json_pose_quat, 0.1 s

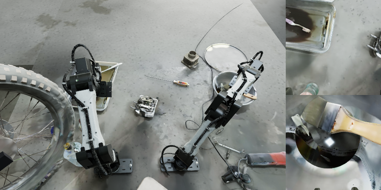R 371 -541 161, 29 -27 -92, -66 -75 2, 33. L 276 216 315, 48 -1 -88, -3 -100 0, 94. Camera -190 20 968, 56 -1 -83, -3 -100 -1
{"right": {"position": [0.371, -0.541, 0.161], "rotation": [0.080, 0.917, -0.343, 0.188], "gripper": 0.033}, "left": {"position": [0.276, 0.216, 0.315], "rotation": [0.002, 0.969, -0.014, 0.248], "gripper": 0.094}}

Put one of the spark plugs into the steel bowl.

{"right": {"position": [0.328, -0.523, 0.148], "rotation": [0.066, 0.937, -0.314, 0.140]}}
